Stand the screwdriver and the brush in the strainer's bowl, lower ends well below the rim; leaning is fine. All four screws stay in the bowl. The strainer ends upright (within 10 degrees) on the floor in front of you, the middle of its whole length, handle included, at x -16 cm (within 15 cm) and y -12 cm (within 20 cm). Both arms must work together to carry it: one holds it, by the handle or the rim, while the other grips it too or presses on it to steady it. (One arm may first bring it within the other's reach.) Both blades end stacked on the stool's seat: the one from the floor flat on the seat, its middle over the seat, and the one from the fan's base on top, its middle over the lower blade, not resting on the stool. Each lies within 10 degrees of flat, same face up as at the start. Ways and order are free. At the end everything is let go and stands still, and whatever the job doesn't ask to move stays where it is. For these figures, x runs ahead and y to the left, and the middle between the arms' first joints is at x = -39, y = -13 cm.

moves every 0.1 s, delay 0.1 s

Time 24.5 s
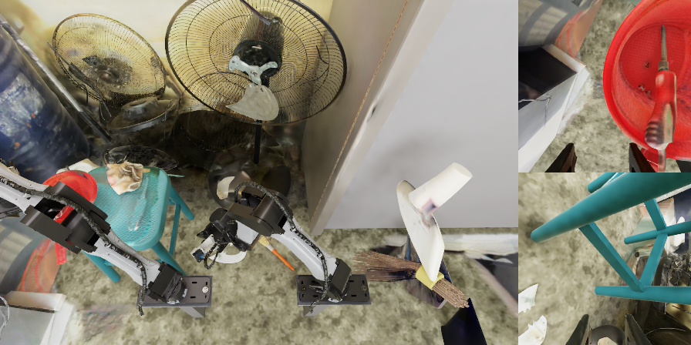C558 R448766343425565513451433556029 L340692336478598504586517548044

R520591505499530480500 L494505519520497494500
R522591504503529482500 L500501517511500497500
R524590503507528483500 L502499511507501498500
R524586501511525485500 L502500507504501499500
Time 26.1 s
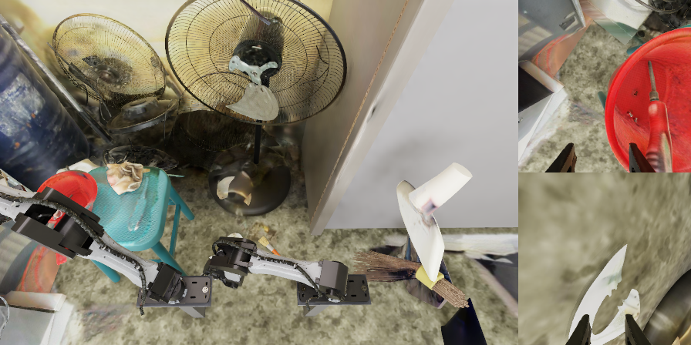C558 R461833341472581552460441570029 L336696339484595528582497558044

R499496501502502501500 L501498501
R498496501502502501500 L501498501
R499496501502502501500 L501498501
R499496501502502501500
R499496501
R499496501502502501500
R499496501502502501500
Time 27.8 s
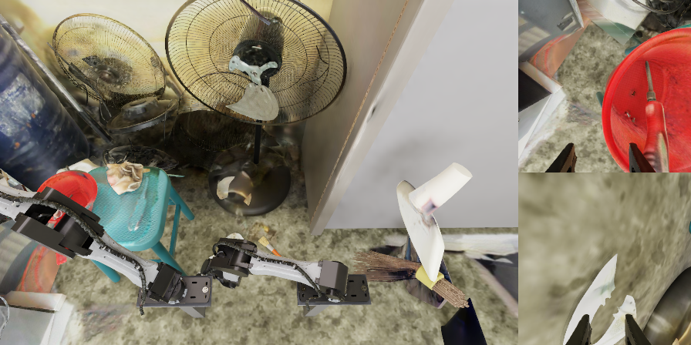C558 R458834342471578555465438570029 L336696340485595529582496557044

R509522501499502496500
R508518501499502497500
R506514501
R504512501
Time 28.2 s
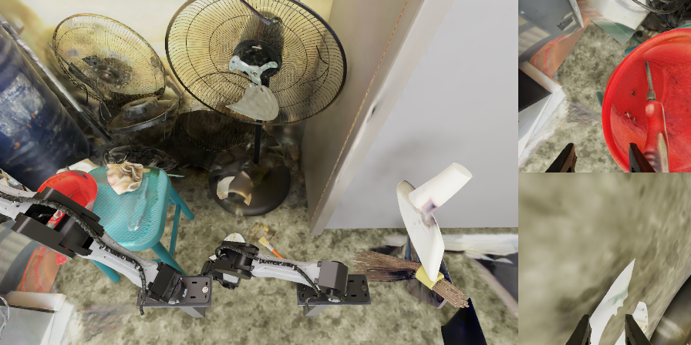C558 R459840342473579555465439571029 L336696340485595529582496557044

R504512501
R504511503
R504509504
R503507506
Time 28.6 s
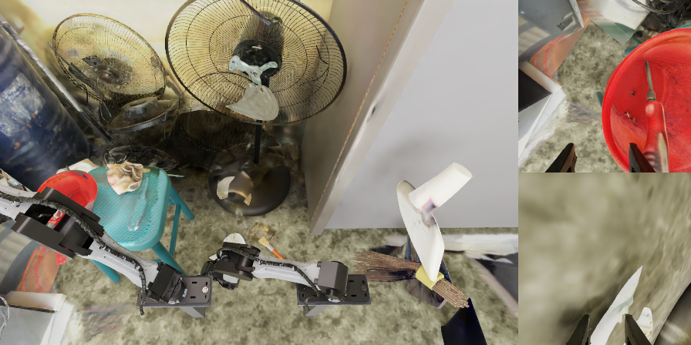C558 R458842343473579555465439571029 L336696340485595529582496557044

R502506508
R503506508
R504507508
R504508507
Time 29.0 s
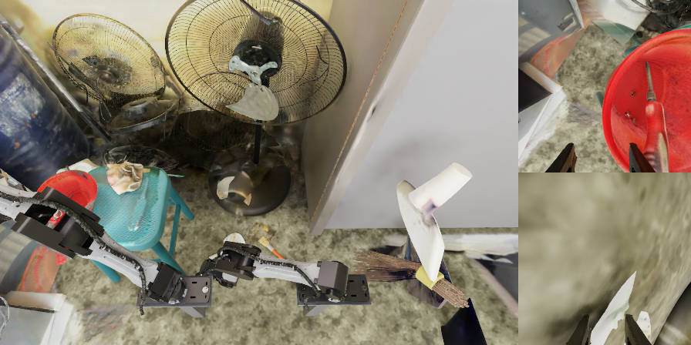C558 R457842345473579556466438571030 L336696340485595529582496557044

R504508507499499497500
R506508504499498497500
R507509502499498497500
R508509499498498497500
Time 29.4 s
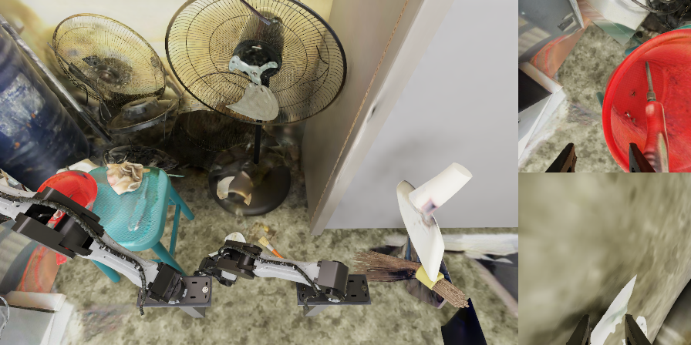C558 R455842347473578557467437571030 L336696340485595529582496557044

R508509499498498497500
R500500500500500500500
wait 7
R503503499500500499495 L500513503
R507506498500500498495 L500525506
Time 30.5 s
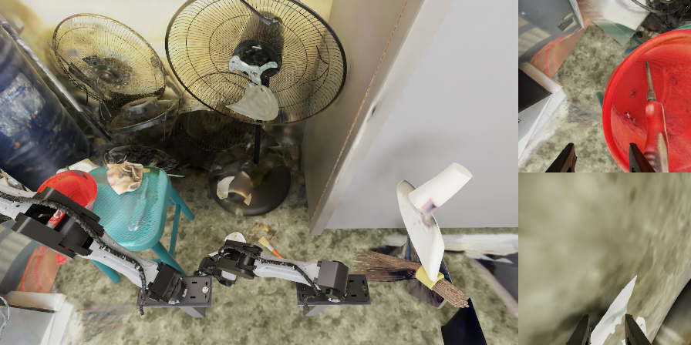C558 R455842347473578557467437570030 L336696340485595529582496557044

R509507497499500498490 L500536509
R511509497499500498490 L499542510
R510508497499500498490 L495537509
R509507497499500498491 L492534508
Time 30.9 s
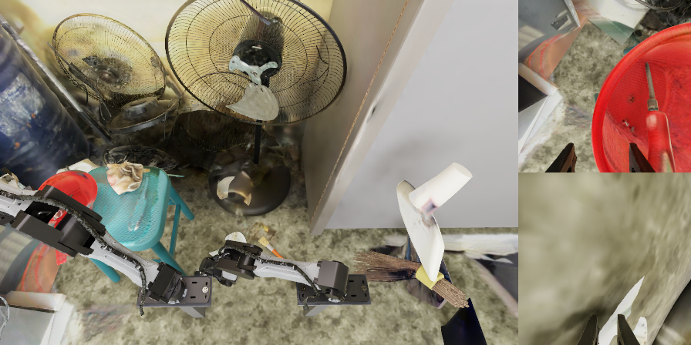C558 R456843347473578557466437570016 L338703343485595529582495556044

R507506498500500498493 L492529505
R506505498500500499495 L494528503
R506505498500500499495 L497527501498499497500
R505504498 L499526499497499496500
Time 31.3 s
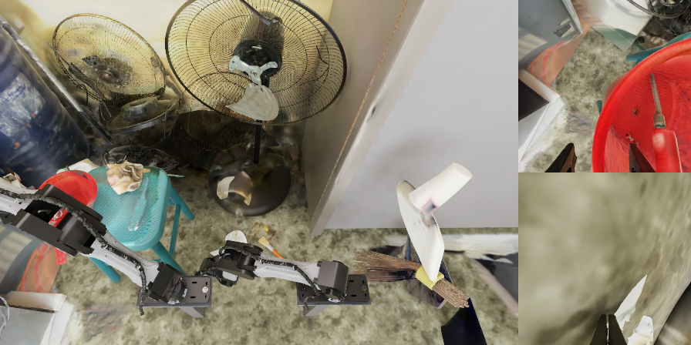C558 R457843346474578557466438570002 L335706345482593531582498557044

R505504499 L501525498497499496500
R505504499 L501523498497499496500
R505504499 L501522497497499496500
R505504498 L502522497497499496500
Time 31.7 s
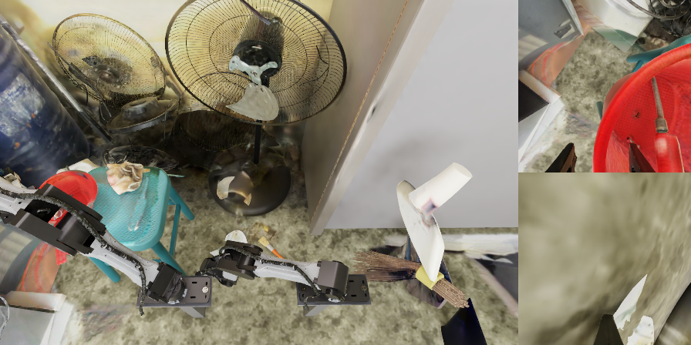C558 R457843346474578557466438570000 L335706345481593531582497557044

R494490502501500502500 L502523497497499496500
R482476507503500505500 L502523497497499496500
R478470509505500506500 L502523497497499496500
R468461512506500508500 L502523496496500496500
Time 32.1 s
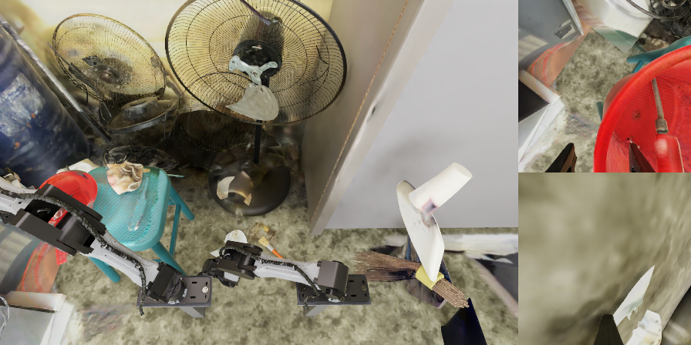C558 R460844346476579556465439571000 L335706345481593531582497557044

R463453515508500510500 L502523496496500496500
R466451516509500511500 L502523496496500496500
R471450516511499510500 L502523496496500496500
R474450516512499510500 L502523496496500496500
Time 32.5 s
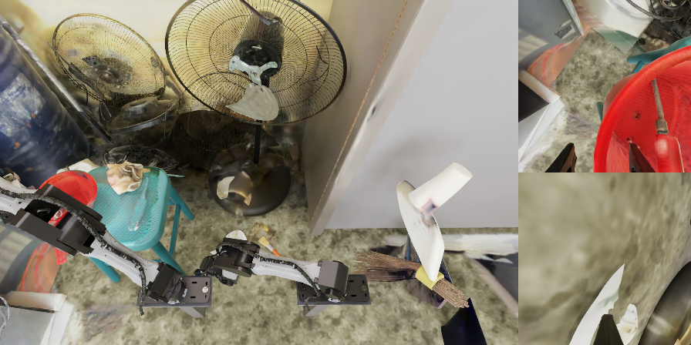C558 R457836348473575560468434568000 L335706345481593531582497557044

R475453516512499509500 L502523496496500496500
R473454517511499509500 L502521496497500496500
R472462515509499509500 L502515497497500497500
R474469512507499508500 L500505498
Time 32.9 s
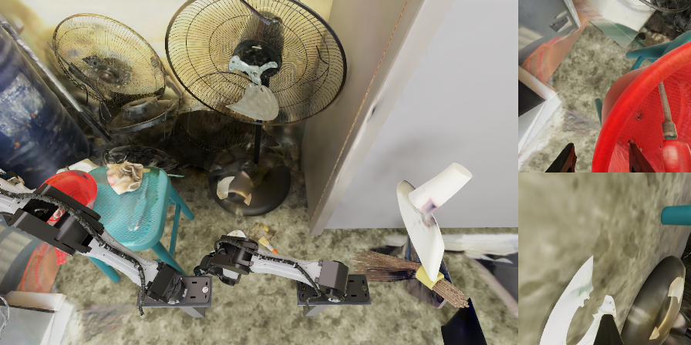C558 R456829350471570566470428563000 L335711345485594529582496558044

R477475509505500507500
R480478508504500505500
R481479507503500505500
R481480507503499505500
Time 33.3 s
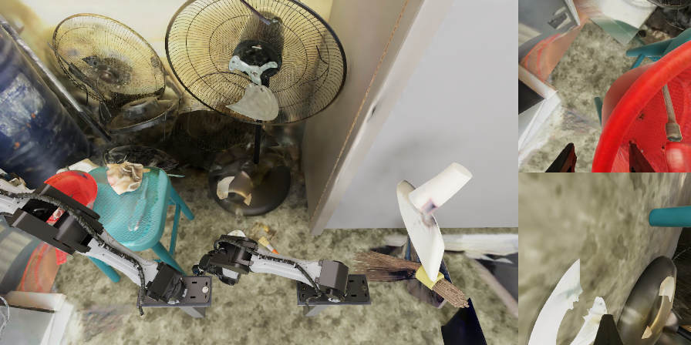C558 R455827351469567567471426561000 L336712344485595528582496558044

R481480506503499505500
R481480506503499505500
R481480506502500505500
R481480506502500505500
R490486503502502504530
R498493501501503504530
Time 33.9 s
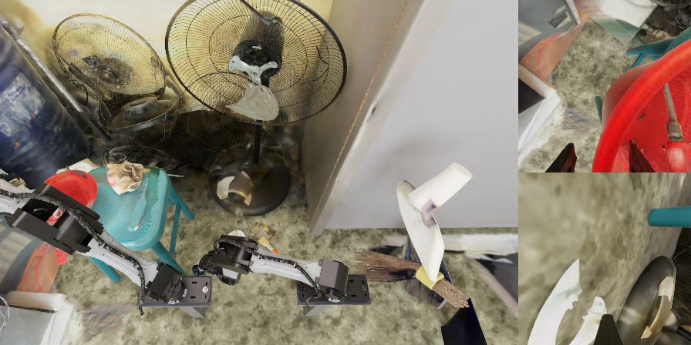C558 R455827351469567568471426560005 L336712344485595528582496558044

R506499498501505503519
R511504495500506503500
R517510493500507502500
R524516490499508500500
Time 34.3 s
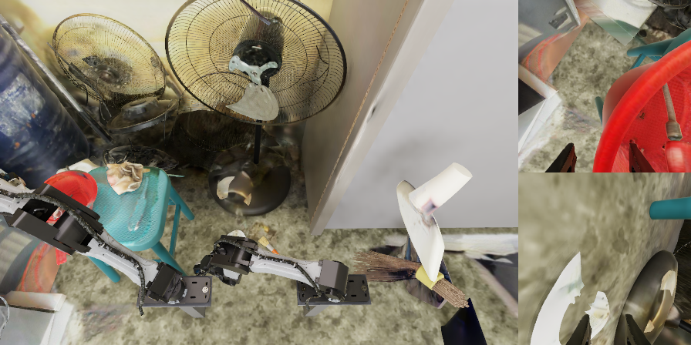C558 R457827351471567569473426561029 L335712344485595528582496558044

R531521489499508499500
R532522488499508499500
R531521489499508498500
R530520489498508498500
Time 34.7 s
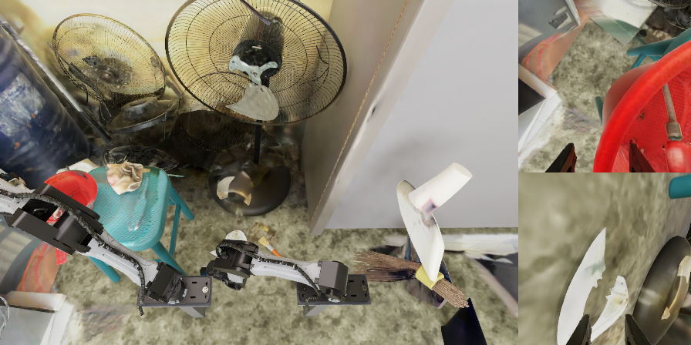C558 R464832349476568570477426564029 L335712344485595528582496558044

R520513493499506499500
R509506496500504500500
hold
R498499499
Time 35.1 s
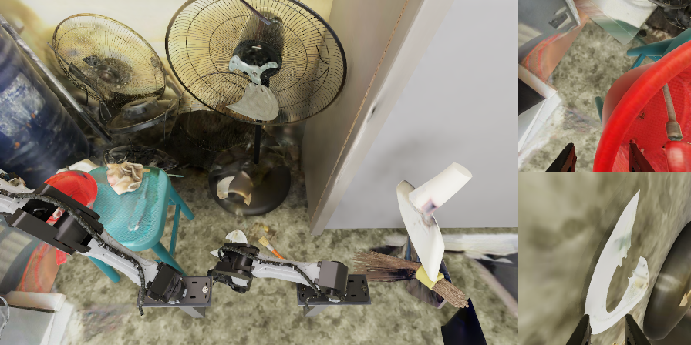C558 R472837346482570570479428566029 L335712344485595528582496558044

R498499500
hold
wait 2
R489498503498506505500
R479497506496511510500
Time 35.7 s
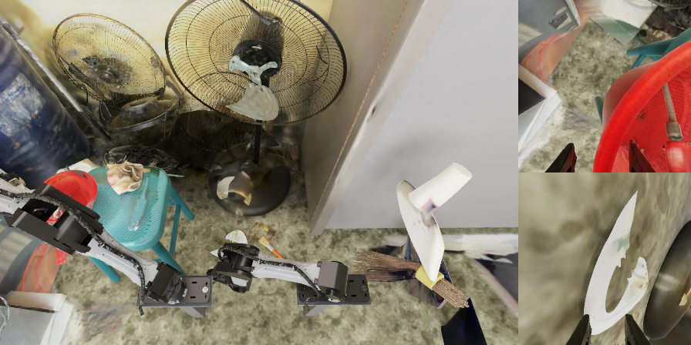C558 R472837346482569570480428566029 L335712344485595528582496558044

R471496508493515514500
R469496508492517515500
R474499506491516513500
R475501503490515512500
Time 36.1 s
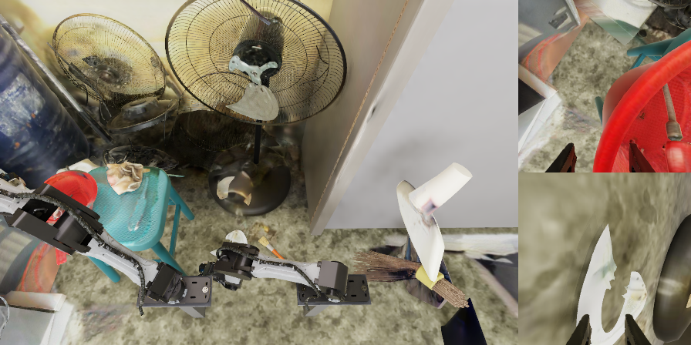C558 R463836349483569570498429570029 L335712344485595528582496558044

R480503501490513511500
R485506499491511509500
R494510497492508505500
R501514496493505503500
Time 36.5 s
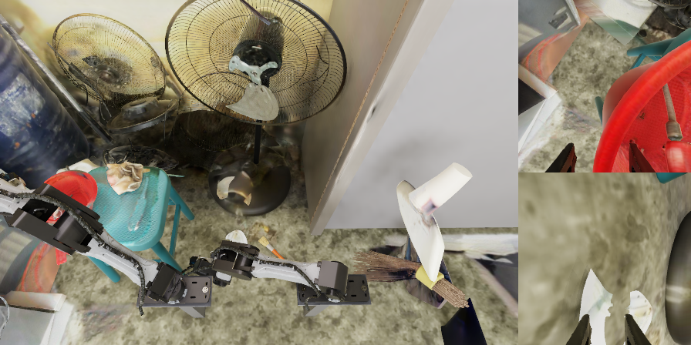C558 R454835350482571568516434573029 L335712344485595528582496558044

R506516496495503500500
R507516496496501499500
R504514497496501500500
R501511498497500500500
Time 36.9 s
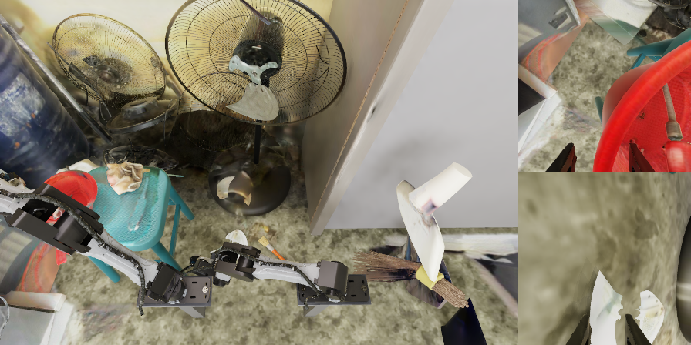C558 R455838350484573567520436574029 L335712344485595528582496558044

R499509498
R498508498
R500509498
R500509499
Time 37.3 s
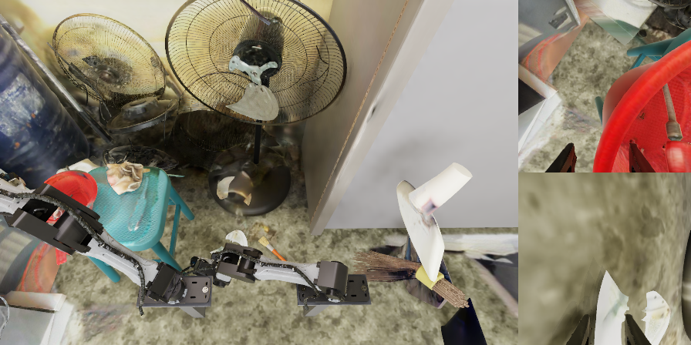C558 R455840350484573567520436574029 L335712344485595528582496558044

R501507501
R502505503
R502503505
R502503508
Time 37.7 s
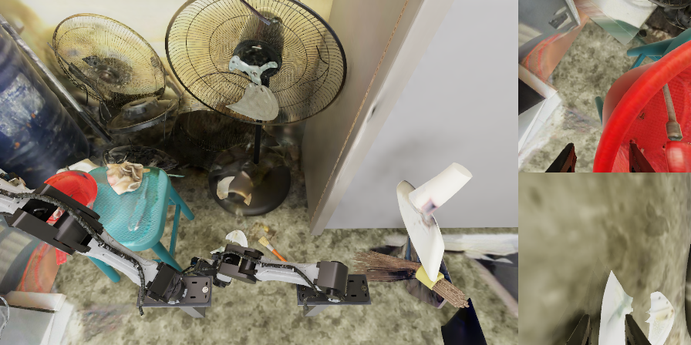C558 R455842350484573566520436575029 L335712344485595528582496558044

R502503509
R501502509
R500502506
R499502504
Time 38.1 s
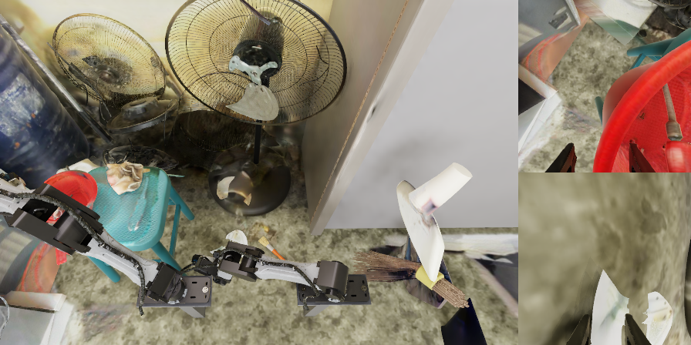C558 R456842352485573566521437575029 L335712344485595528582496558044

R499502502
R499502501
R499502502
R499502502
R499502502
R499502501
R499502501
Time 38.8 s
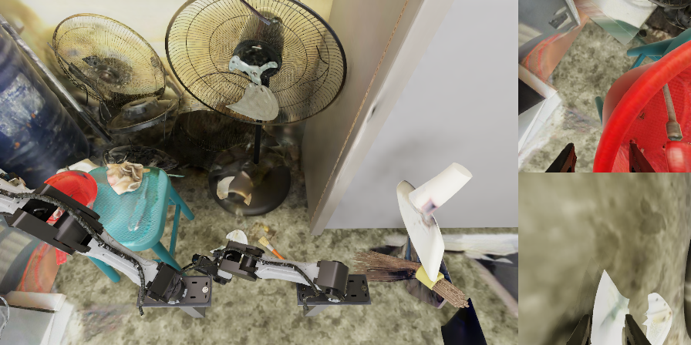C558 R456842353485573566520437575029 L335712344485595528582496558044

R499502501
R499502501
R499502501
R500502502498499501495
R500502503498499501495
R500502503499499501490
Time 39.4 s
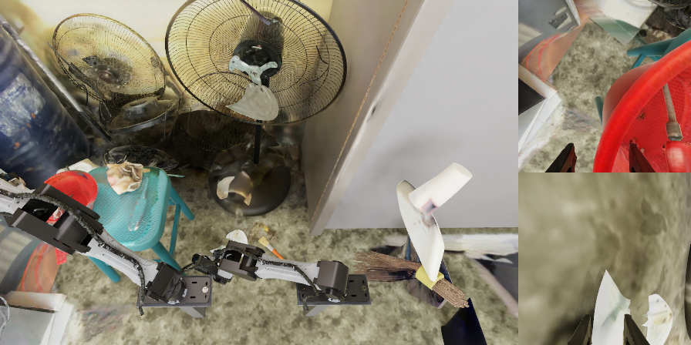C558 R456842353484574566520437575026 L335712344485595528582496558044

R500501502499499500490
R500501501499499500490
R500501501499499500491
R500501501499499500493
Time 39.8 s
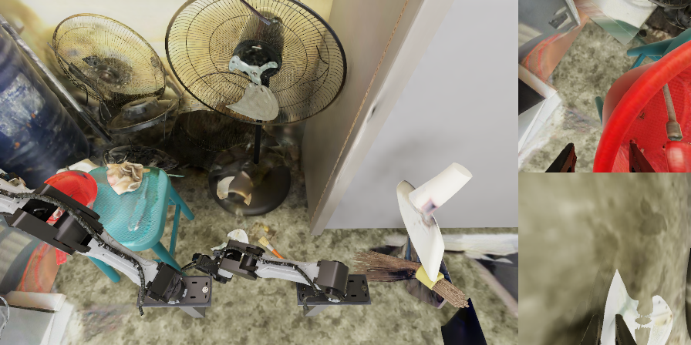C558 R456842353484574565520438576013 L335712344485595528582496558044

R500501501500499500494
R500501501499499500495
R500501500499499500495
R500502500499499501505
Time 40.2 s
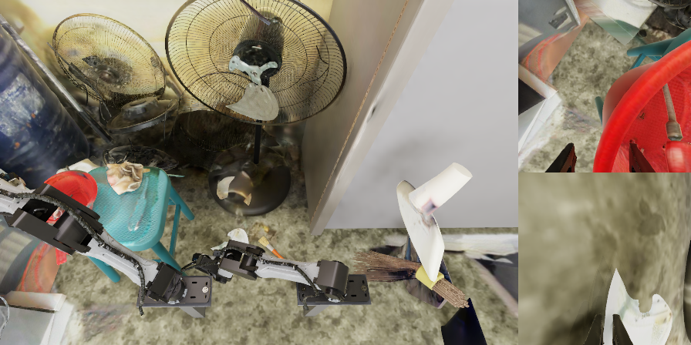C558 R456842354484574566520437575010 L335712344485595528582496558044

R499502500
R500502500
R500503499
R494493500500500501500
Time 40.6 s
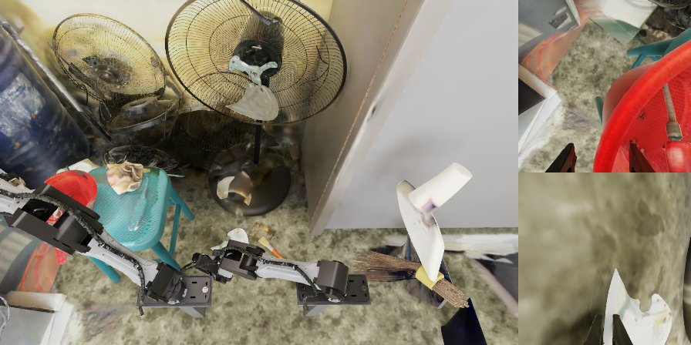C558 R456842354484573566520437575010 L335712344485595528582496558044

R488484501501500502500
R486477503503499502500
R483471504504500502500
R482465508506500502500
R481460511508500502500
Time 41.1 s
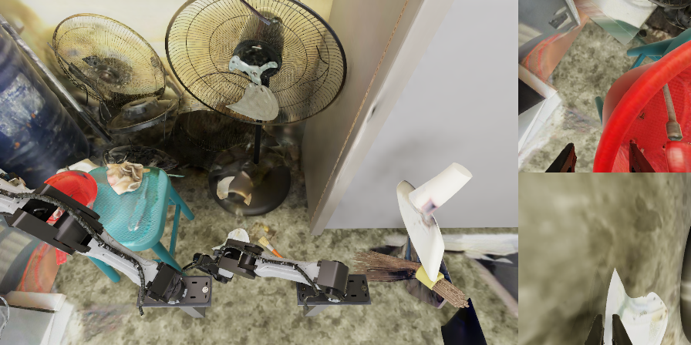C558 R458840353485574566519437575009 L335712344485595528582496558044

R482454514511500502500
R482449516513500502500
R482449518514500502505
R481450519514500503500
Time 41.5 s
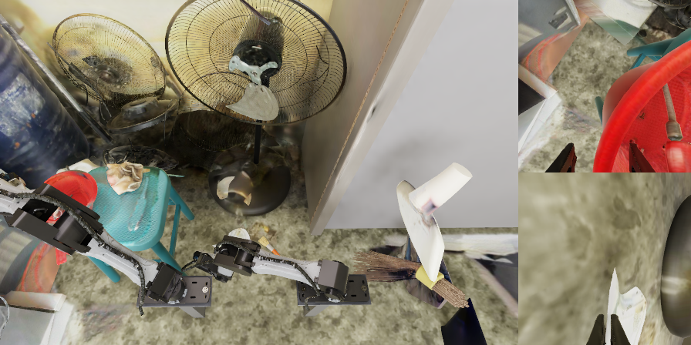C558 R459834355487571569518433572007 L335712344485595528582496558044

R479459516511500504505
R479467513509501504500
R480473511507501504500
R481475510506501504500
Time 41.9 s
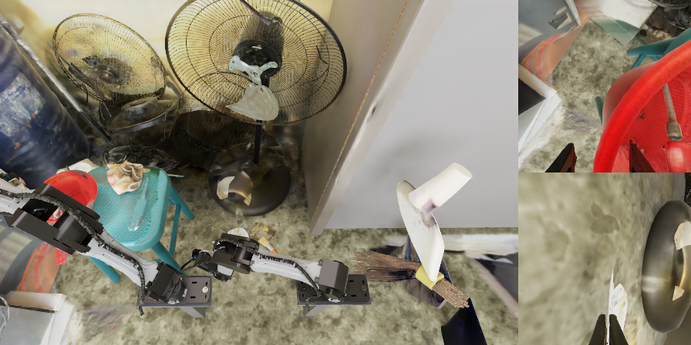C558 R459828357487566574516428567005 L335712344485595528582496558044

R480476509505500504505
R480476509505500505500
R480476509505501505500
R481476509505501505500
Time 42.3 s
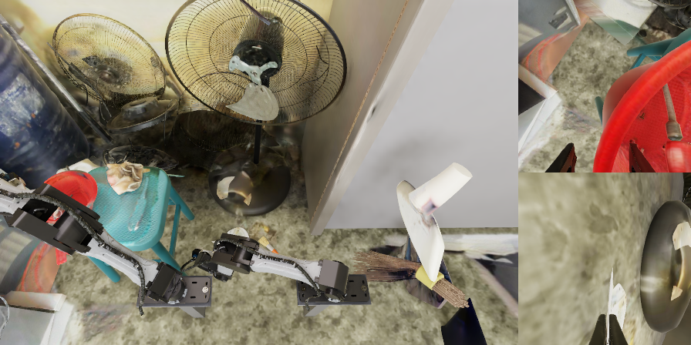C558 R459828357487566574516427567005 L335712344485595528582496558044

R482477509505501504500
R481477509505501504500
R482477508505501504500
R482477509505501504500
R482477509505501504500
R482477509505501504500
R482477508505501504500
R482477508505501504500
R482478508504500504500
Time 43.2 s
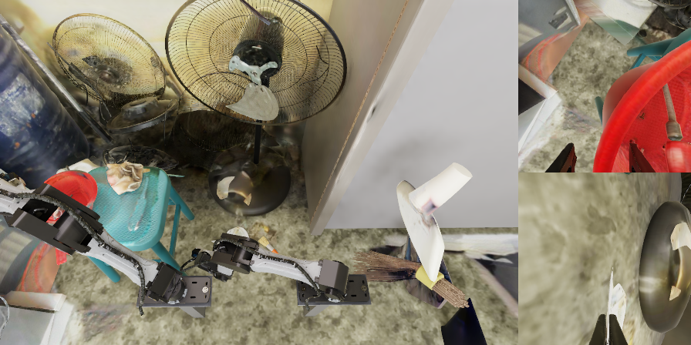C558 R458827358487565575517427566005 L335712344485595528582496558044

R484481506503500504500
R486483505503500503500
R488485505503500503500
R488485505503500503500
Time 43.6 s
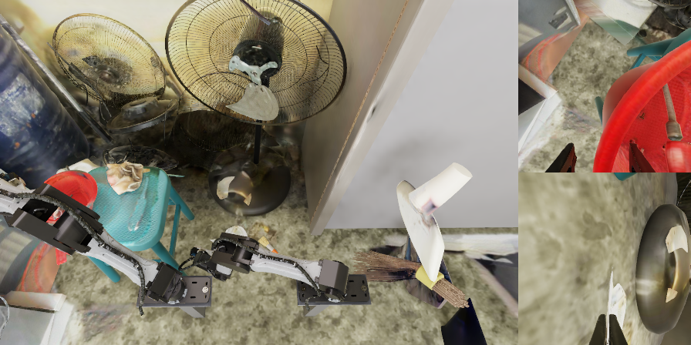C558 R457825358486564576517426565005 L335712344485595528582496558044

R488485505503500503500
R488485505503500502500
R489486505503501502500
R489486504502501502500
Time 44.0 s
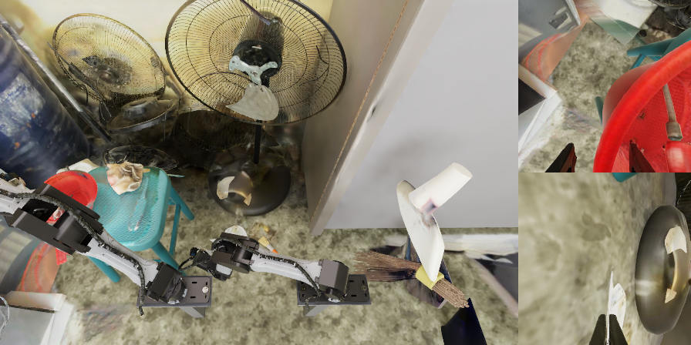C558 R457825358486564576518426565005 L335712344485595528582496558044

R490488504
R491489503
R491490503
R492490503
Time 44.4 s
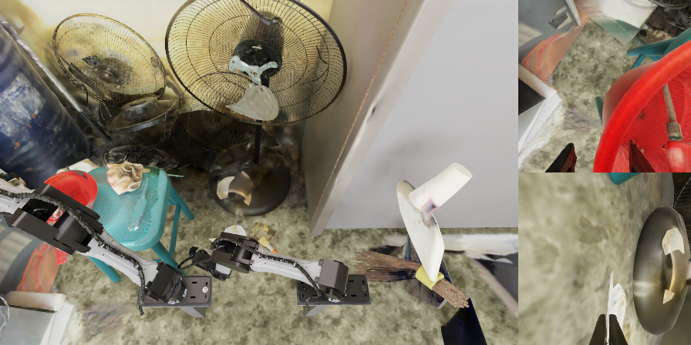C558 R456824359486563576518426565005 L335712344485595528582496558044

R492490503
R492490503502500502490 L500500500500500500492
R492490503 L500500500500500500492
R492490503 L501500500500500500484
R492490503 L500500500500500500484
R492490502 L500500500500500500484
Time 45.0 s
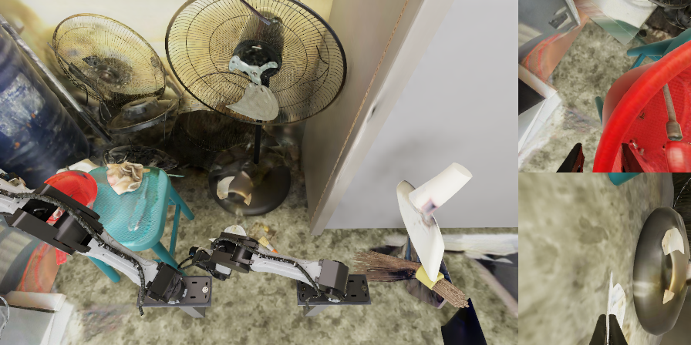C558 R456824359486563576518426565004 L335712344485595528582496558028

R493491502 L500500500500500500485
R494493502 L500501500500500500487
R496496501 L500500500500500500490
R498497500 L501501500500500500493
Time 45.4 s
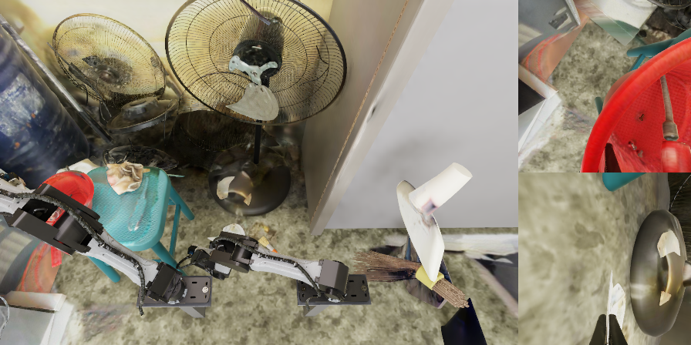C558 R455822359485562577519426564004 L335712345485595528582496558006

R498498500 L500501499500500500495
R498498500 L500501499500500500495
R498497500 L500501499500500500495
R500485503500499500496 L501491500
R503472506500497499496 L501481500
